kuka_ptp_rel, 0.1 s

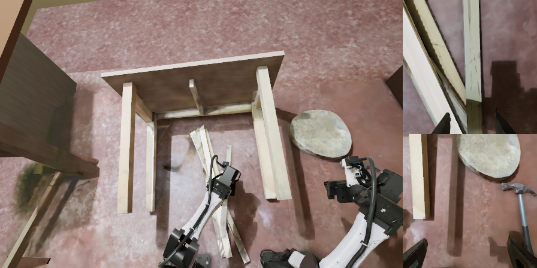R joints -41 91 112 -89 -18 -38, 272 -391 312, 49 -1 -87, 0 -100 1, 92. L joints -33 103 77 -52 -5 -23, 326 24 86, 23 -5 -97, -17 -99 1, 45. Camera 142 -3 1150, 40 11 -91, -3 -99 -14

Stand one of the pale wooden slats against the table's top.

L: PTP_REL {A1 -0.03, A2 0.16, A3 -0.37, A4 0.53, A5 0.00, A6 -0.01}
L: GRIP(44.6)
